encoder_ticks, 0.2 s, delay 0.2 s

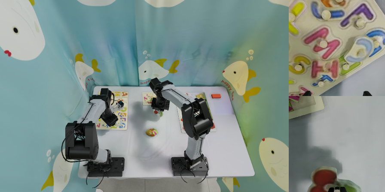R joints 26 108 79 -62 0 39, 305 -76 72, -1 0 -100, -22 -98 0, 8. L joints -1 85 53 -58 0 43, 235 226 69, -1 0 -100, -69 -72 1, 59. Camera -115 18 930, 52 0 -85, -1 -100 0
2346,3273,2948,1342,2044,2489,8,2037,3019,2652,1383,2050,2532,59

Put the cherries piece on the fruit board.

2222,3279,2952,1342,2051,2258,0,1835,3011,2649,1375,2047,2101,59
